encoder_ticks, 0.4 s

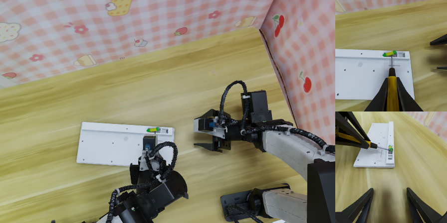R joints -3 88 24 -11 -53 -72, 224 -109 30, 20 79 -58, 97 -24 1, 69. L joints -67 74 23 -8 -34 -46, 187 31 49, 68 -18 -71, -21 -98 4, 17. Camera 141 0 758, 22 -4 -98, -19 -98 0
2010,3052,2321,1922,1447,1225,69,1288,2885,2309,1952,1665,1527,17

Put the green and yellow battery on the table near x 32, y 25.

2201,3029,2482,1774,1592,1380,60,1288,2885,2309,1952,1665,1527,0
